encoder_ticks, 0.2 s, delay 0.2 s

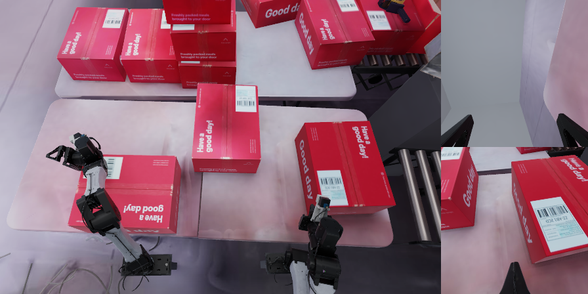R joints -11 29 55 -60 0 0, 182 -346 287, 82 -16 -55, -20 -98 -1, 0. L joints 27 121 85 16 -61 71, 412 684 213, 1 99 -16, 3 -16 -99, 94. Camera -17 0 1248, 42 -1 -91, -1 -100 1
1919,2376,2671,1370,2049,2051,0,2352,3422,3018,2232,1351,2854,94

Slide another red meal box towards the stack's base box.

1919,2376,2671,1370,2049,2051,0,2307,3400,2995,2210,1360,2864,95
